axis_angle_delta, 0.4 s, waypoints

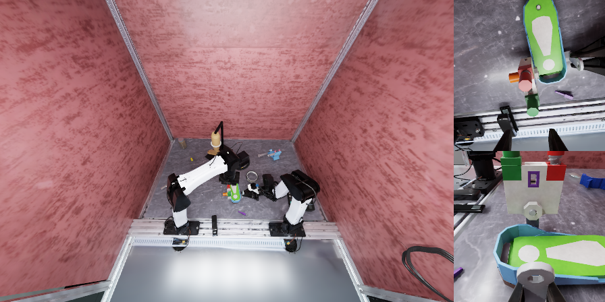R 196 -66 45, -9 97 -24, 100 10 1, 18. L 189 35 208, 1 -1 -100, -11 -99 1, 33. Camera -130 52 873, 64 0 -77, 1 -100 1

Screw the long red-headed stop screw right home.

right position: 0.0 0.0 0.0; rotation: -0.98 0.12 -0.14 0.4; gripper: 0.0
left position: 0.6 0.0 -1.1; rotation: 0.02 0.05 1.00 23.3; gripper: 3.4
